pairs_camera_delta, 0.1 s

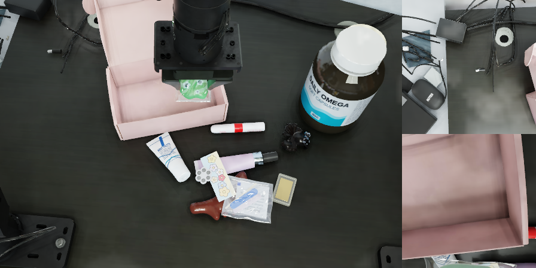R -9 -71 540, -6 39 92, 100 -1 7, 39. L -297 -236 415, 5 0 100, 100 7 -5, 92. Camera 556, 0 -46 -89

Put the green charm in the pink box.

R: position x=-13 y=-11 z=+32 rotation rx=-0.2 ry=-1.5 rz=-9.4 grip=-39 | L: position x=+0 y=+0 z=+0
